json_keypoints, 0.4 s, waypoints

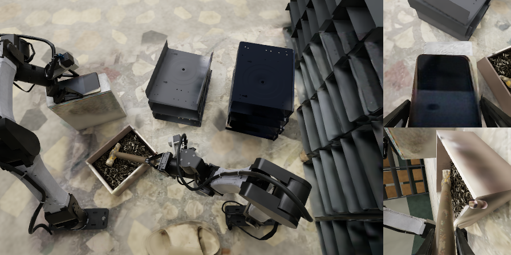R 177 52 116, 27 91 -31, -12 -29 -95, 25. L 428 303 224, 21 -62 -75, -94 -34 2, 89. Camera -27 -81 875, 40 -2 -91, -2 -100 1
{"right": {"points": [145.1, -57.1, 153.4, 179.9, 58.7, 137.3, 174.7, 45.9, 95.0]}, "left": {"points": [403.2, 378.1, 314.2, 376.6, 284.8, 225.0, 479.2, 321.4, 222.7]}}

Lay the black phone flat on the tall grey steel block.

{"right": {"points": [145.8, -57.7, 150.4, 183.3, 63.6, 151.9, 173.6, 38.9, 72.9]}, "left": {"points": [402.9, 378.2, 313.8, 375.0, 284.1, 225.0, 480.3, 321.8, 222.5]}}
